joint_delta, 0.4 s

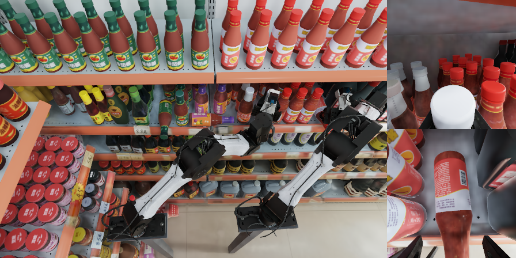R joints -52 123 93 -33 -30 -38, 377 -578 76, 64 0 -77, -10 -99 -9, 72. L joints -60 147 105 52 -37 8, 416 -304 184, 91 -39 14, -39 -92 -4, 37. Camera -172 25 881, 55 -2 -84, -7 -100 -2

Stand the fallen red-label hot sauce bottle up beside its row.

R500500500500500500499 L500541586413423452463
